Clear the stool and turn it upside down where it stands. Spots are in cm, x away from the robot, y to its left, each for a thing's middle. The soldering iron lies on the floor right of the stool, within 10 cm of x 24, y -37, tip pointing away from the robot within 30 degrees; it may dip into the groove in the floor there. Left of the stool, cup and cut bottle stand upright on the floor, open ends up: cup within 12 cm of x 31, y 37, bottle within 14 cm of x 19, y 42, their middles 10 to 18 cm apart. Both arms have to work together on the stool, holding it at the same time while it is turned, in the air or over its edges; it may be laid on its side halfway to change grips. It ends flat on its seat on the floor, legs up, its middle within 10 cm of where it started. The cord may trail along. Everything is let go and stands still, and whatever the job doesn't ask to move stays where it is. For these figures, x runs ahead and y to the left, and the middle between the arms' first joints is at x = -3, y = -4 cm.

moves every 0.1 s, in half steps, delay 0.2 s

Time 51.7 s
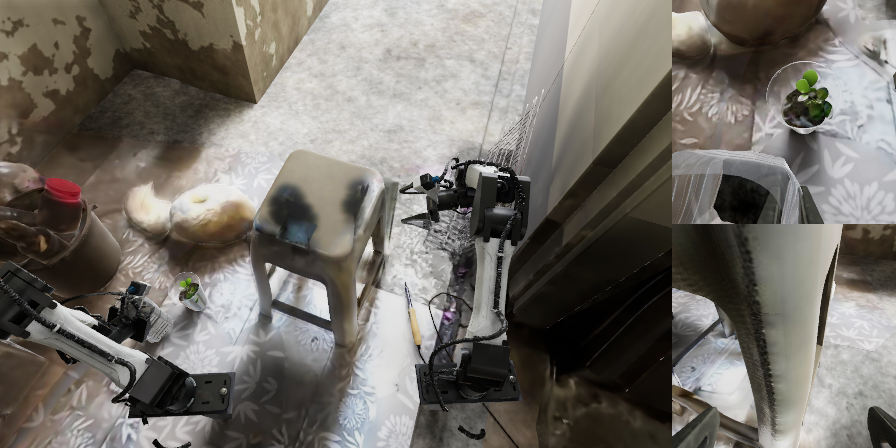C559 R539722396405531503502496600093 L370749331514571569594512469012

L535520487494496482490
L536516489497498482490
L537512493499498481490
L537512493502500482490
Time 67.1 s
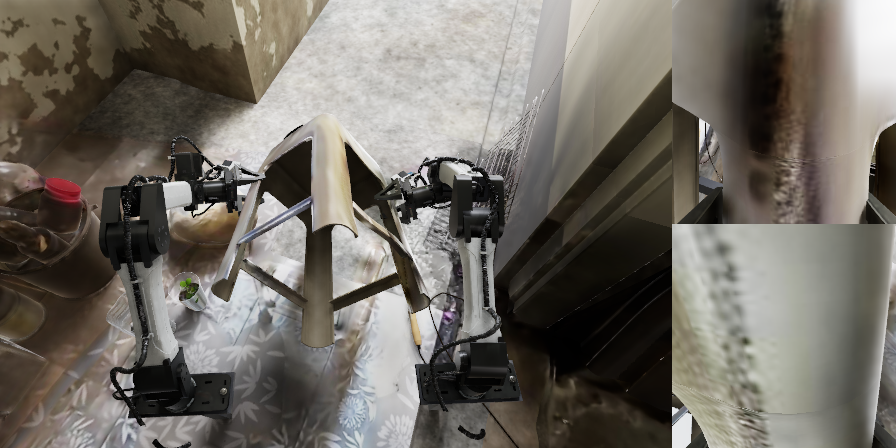C559 R523722393404527490529593476071 L448705398594523524516405527078

R468480496443510506500 L479528478423488482500
R470478489443510506505 L481528470422488480500
R474474484440510506500 L483528466419488479500
R476472480440512506500 L485526459418486478500
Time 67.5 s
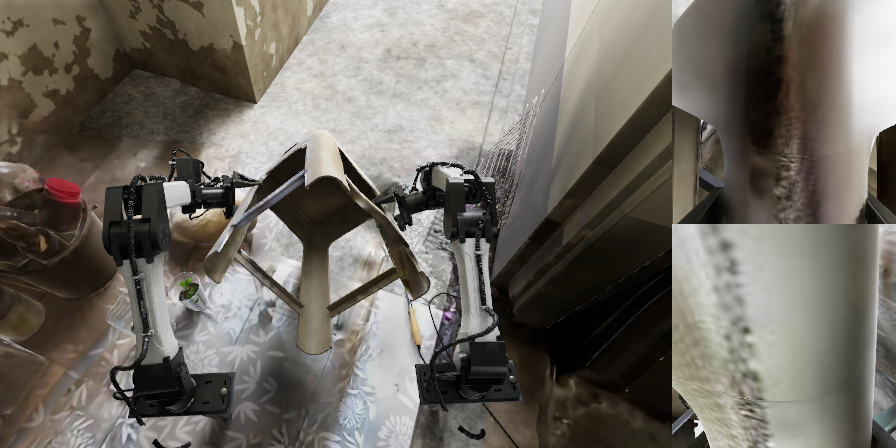C559 R520728391406530485534581453071 L444714397592530524514415551078

R478470476437512505500 L488526452415486477500
R483470470436514504500 L493528446414486476500
R486474463434514503500 L497530438410486474500
R491476457431516503500 L503534432405486474500
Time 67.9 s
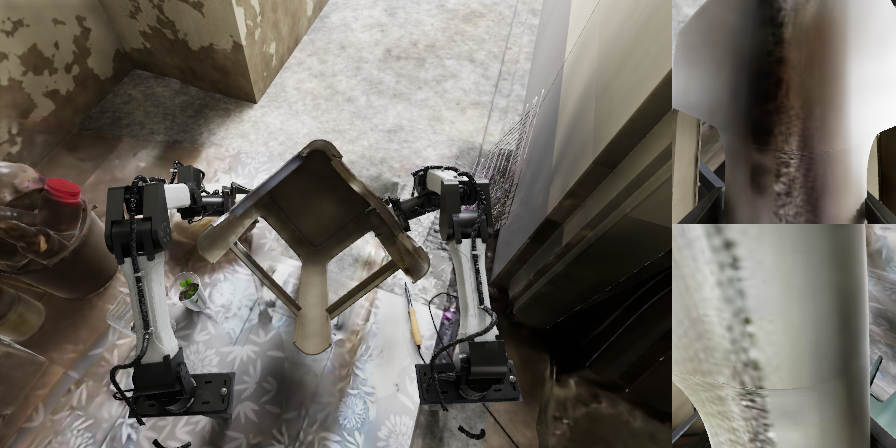C559 R519732386408533478539565435070 L442722393591535521511429570078

R496474456432518502500 L506530429405484474500
R499474454432520502500 L512526427404484475500
R505472455431522500500 L519524427403484474500
R512470459433522499500 L530520429401486472500
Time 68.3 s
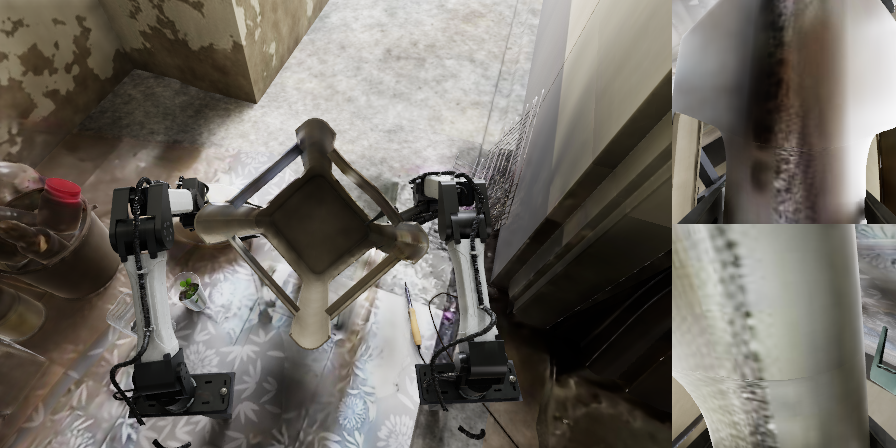C559 R519736377410534471542543420070 L442731386591540514509450586078

R521468460433522496500 L539516430403486471500
R528484467437524498500 L543526440405486474500
R532502472440526499500 L545536450408486478500
R521528492454526504500 L533550464420486478500
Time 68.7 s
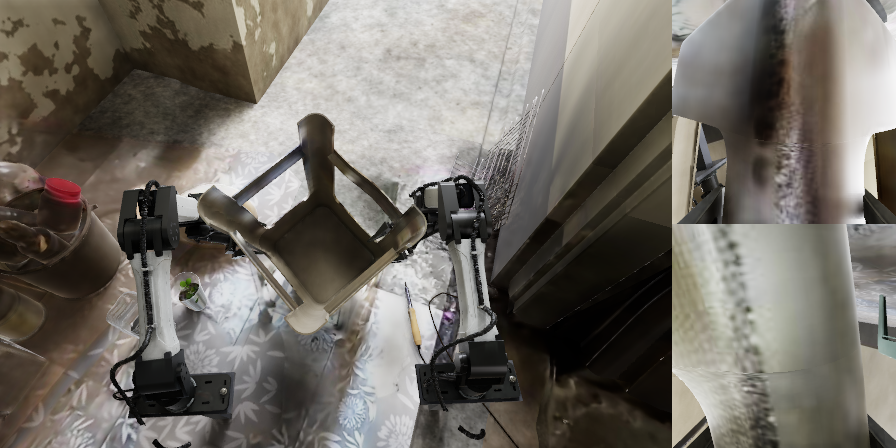C559 R522741367413533464543518411070 L444741378591542504507475597078

R508554501464524508500 L519558469433484479500
R498558514474522509500 L510550473442484480500
R493550527483520510500 L507538483452484481500
R494532539491520511500 L507520493460484479500
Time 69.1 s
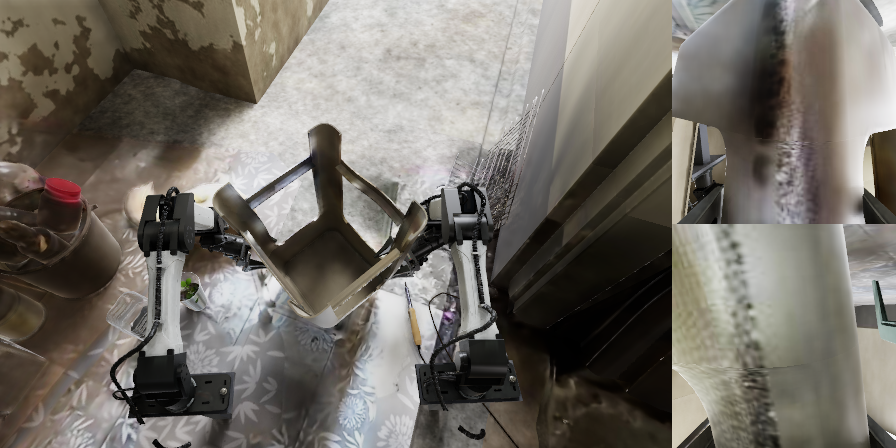C559 R526752360413531462540500408070 L449756373591541496508493599078

R493522545495520511500 L508512497464484481500
R492516537495520511500 L507508493466486480500
R493520527493518510500 L508512487472488481500
R495514521493516510500 L507506483476492480500
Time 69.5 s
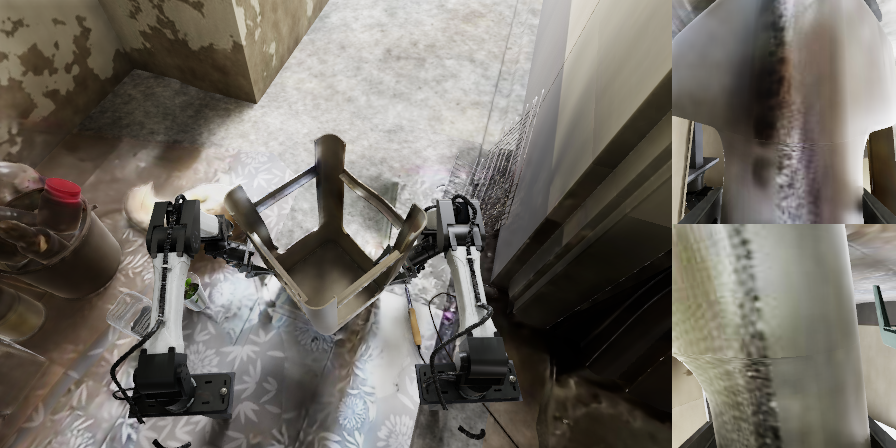C559 R526762361412530462539498408070 L449764374591541496504501600078

R497512517496514508500 L508498477479492481500
R496512515495514506500 L506498478478494484500
R496512515495514506500 L506498478478494486500
R498512514495514506500 L506498478478494486500
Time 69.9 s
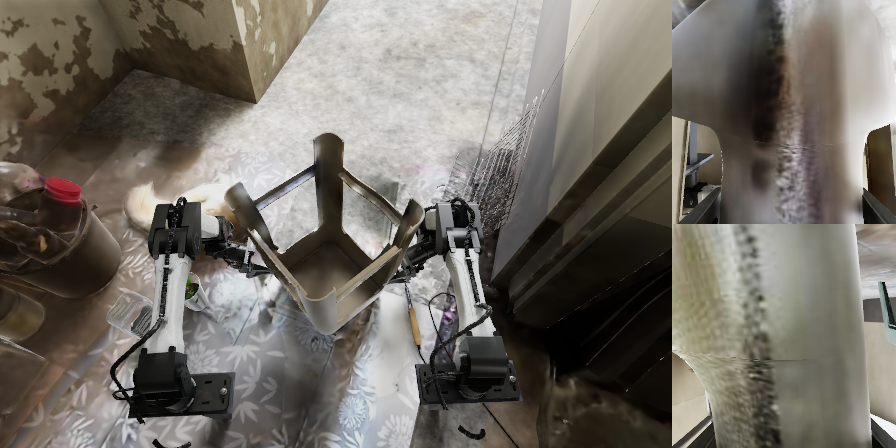C559 R525762362411528463538498407070 L449765374592539497503503600078

R496512515496514505500 L505498479478494486500
R496512515496514505500 L505498479478494486500
R498514514496514505500 L505498479478494486500
R498514514496514505500 L506498478479494488500
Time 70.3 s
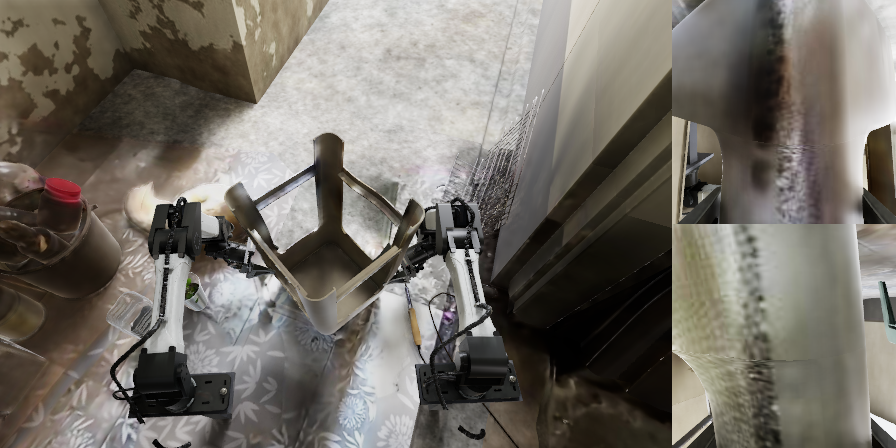C559 R525762362411527463538498407070 L449765374592538497503503600078

R496512515496514505500 L505498479479494488500
R496512515496514505500 L505500479479494488500
R498514514496514505500 L505500479479494488500
R499506508497506502525 L502500489489498495517
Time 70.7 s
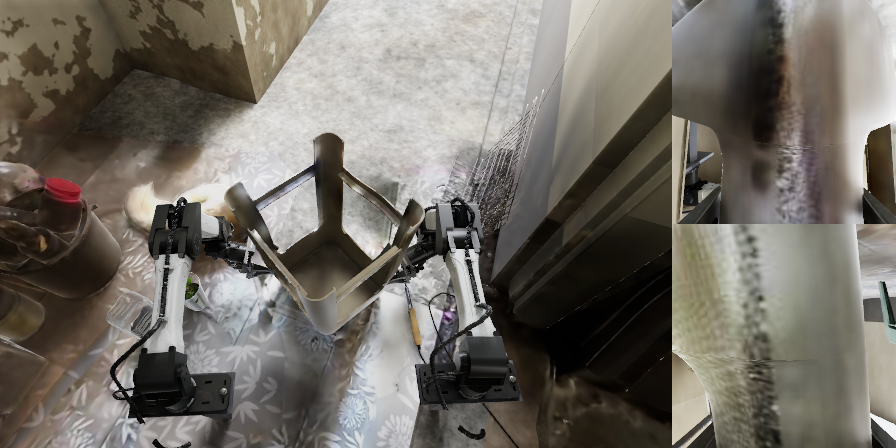C559 R525762362411527463538498407070 L449765374593537497503503600078

R500500500500500500525 L500500500501500502517
R502500496499498498516 L500500500501502504512
R504500492
R523494498498496497500 L482492498
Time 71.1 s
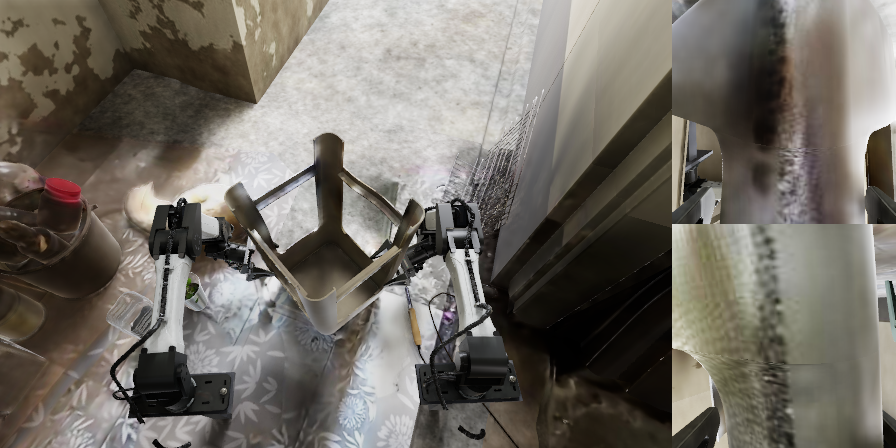C559 R525762364410527466535499406093 L449765375593537497502503600093

R542486507497496495500 L464486498
R573476519499494488500 L441474500
R596468525500490480500 L419466497
R595468513496482471500 L406460489492504503500
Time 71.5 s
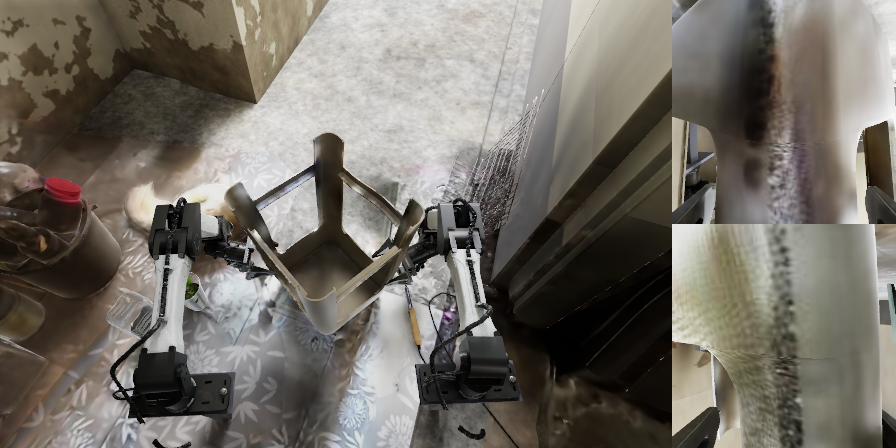C559 R527762366410528468534501406093 L448764376593537497503500600094

R583464507496476464500 L402458484492508506500
R563460502494474465500 L427464471486512505500
R550456504496476466500 L451472459483516504500
R537458503495482476500 L479486454481514501500
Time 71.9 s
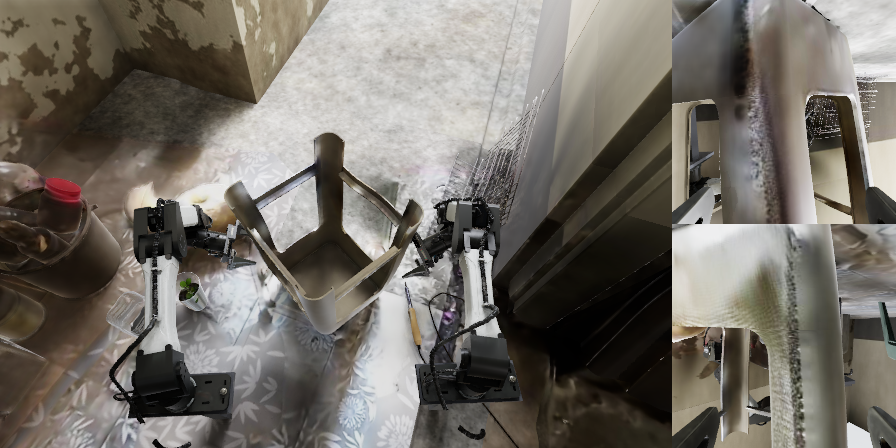C559 R540762371413539468535501406093 L433758382592540501501495600094

R526462499493486483500 L493494453480510500500
R519468496492490489500 L499498457482508498500
R517468493490490490500 L497500465483506497500
R515468494491492491500 L497500468484504499500
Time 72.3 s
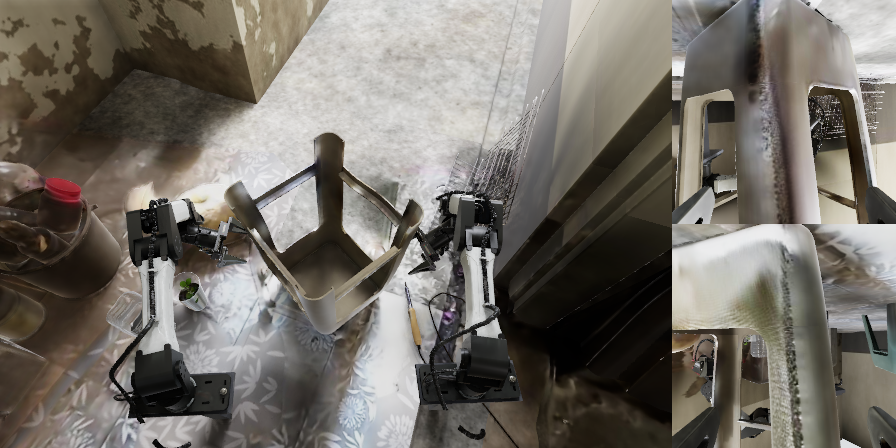C559 R543760372419546464541500409093 L429756380591542496506496600094

R515468494491492491500 L496502471484504499500
R514468495493492493500 L497500472486502498500
R514468495493492493500 L497498472486502498500
R514468495493492493500 L496500474487502499500
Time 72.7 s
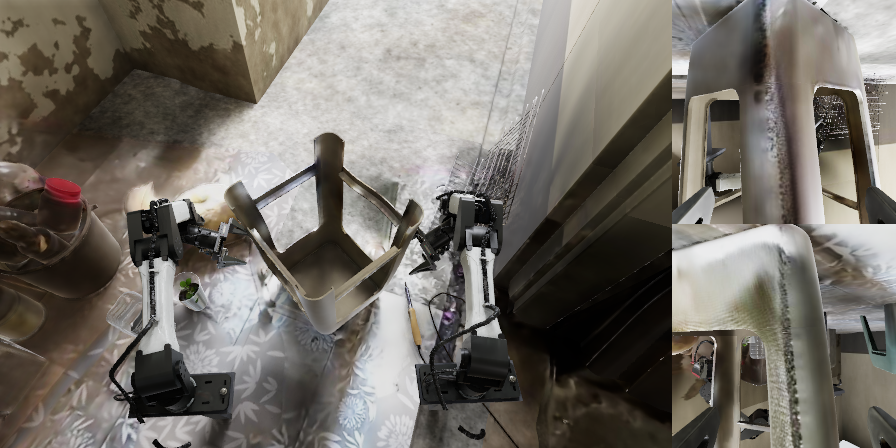C559 R543760372420547463541499409093 L430756379591541495507497600094

R514468495493492493500 L496500474486502498500
R514468495493492493500 L497500472486502498500
R511470495494494495500 L497500472487502499500
R508472494493496497500 L496500474486502498500
R505480497494498499500 L496500474486502498500
R503488493 L497498475487502499500
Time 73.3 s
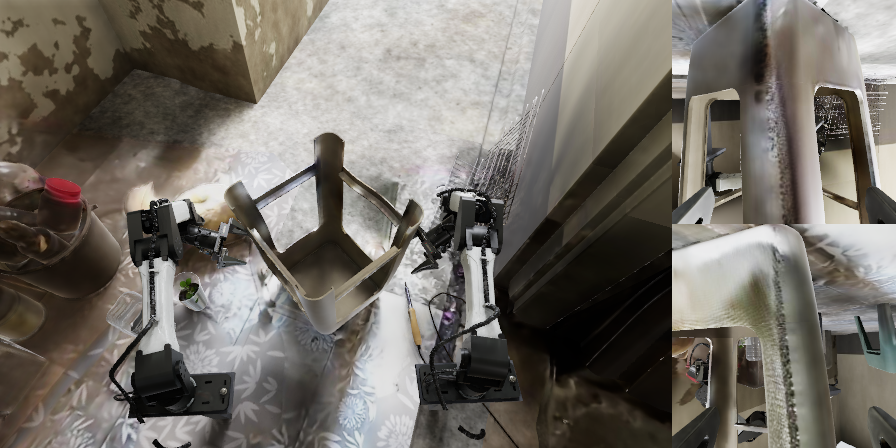C559 R544758372422549461543497410093 L430756379591541495507497600094

R503490493 L497498475487502499500
R503492493 L497498475487502499500
R503492493 L497498475487502499500
R503492493 L497498475487502499500
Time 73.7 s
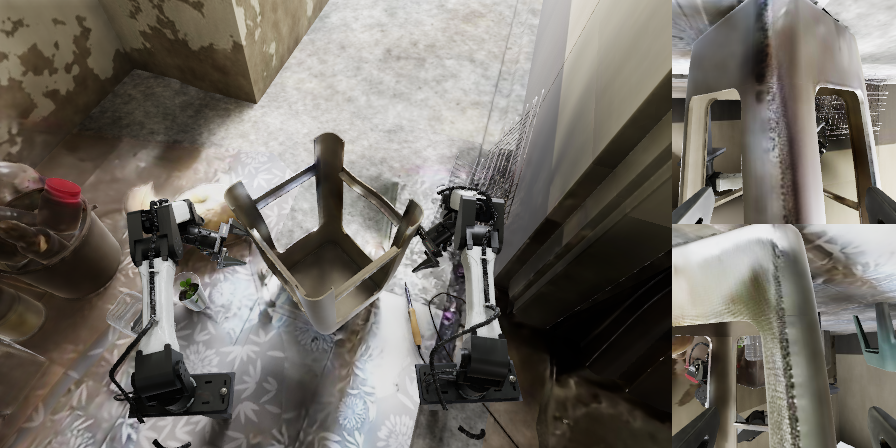C559 R545757372422549460544496410093 L430756379591541495507497600094

R503492493 L496498478487502499500
R501492494 L497498482490502500500
R501492494 L496498488494502499500
R501492494 L497498492
R501492494 L498500494
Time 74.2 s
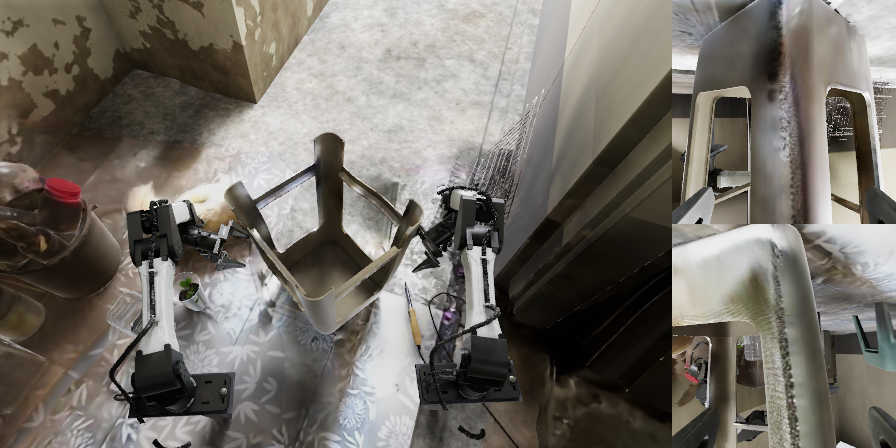C559 R545757372422549460544496410093 L430756377591541492508501600094

R503492493 L497500495
R503492493 L498500497
R501492494 L498500497
R501492494 L498502497
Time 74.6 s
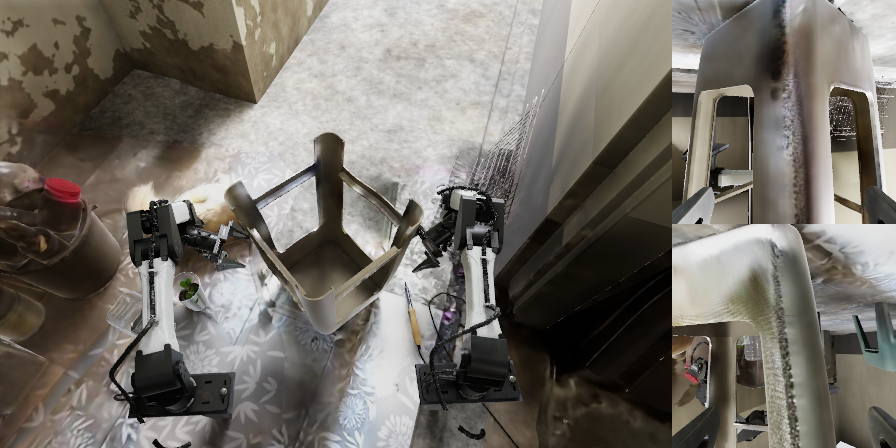C559 R545757372422549460544496410093 L430755376591541492508502600094

R501492494 L498502497
R501492494 L498502497
R501492494 L498502497
R501492494 L498502497
R501492494 L498502497
R501492494
R502494496
R502494496
R502494496 L498498504
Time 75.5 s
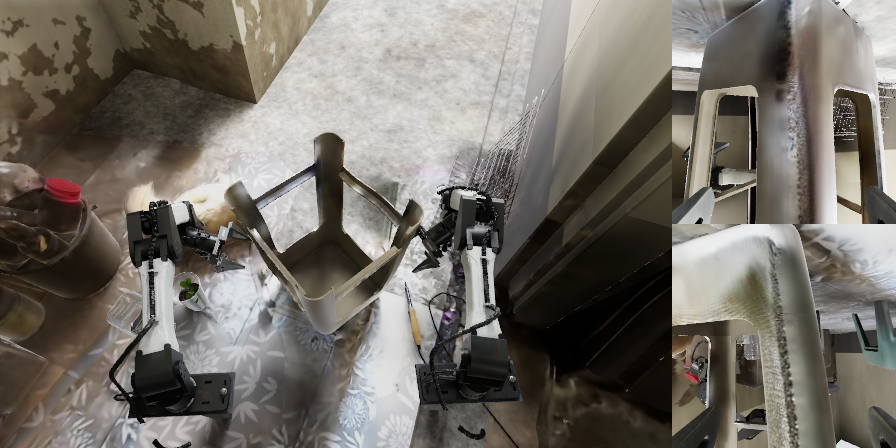C559 R545757372422548460544495410093 L429756376591540491508503600094

done
